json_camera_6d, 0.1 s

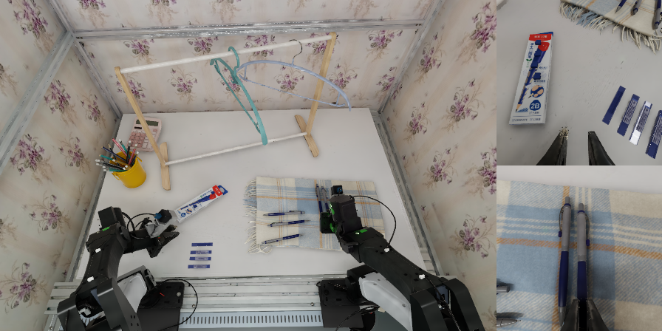R 273 163 937, 0 -12 99, 100 -3 0, 8. L -234 208 880, 67 -4 74, 55 69 -47, 21. Camera 923, -2 -54 -84
{"right": {"position": [0.273, 0.163, 0.937], "rotation": [-0.033, -0.992, -0.123, 0.999, -0.033, -0.003], "gripper": 0.008}, "left": {"position": [-0.234, 0.208, 0.880], "rotation": [0.494, -0.724, -0.482, 0.554, 0.689, -0.467], "gripper": 0.021}}

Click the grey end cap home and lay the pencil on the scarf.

{"right": {"position": [0.274, 0.150, 0.937], "rotation": [-0.032, -0.984, -0.177, 0.999, -0.028, -0.025], "gripper": 0.000}, "left": {"position": [-0.234, 0.208, 0.880], "rotation": [0.494, -0.724, -0.481, 0.554, 0.689, -0.468], "gripper": 0.022}}
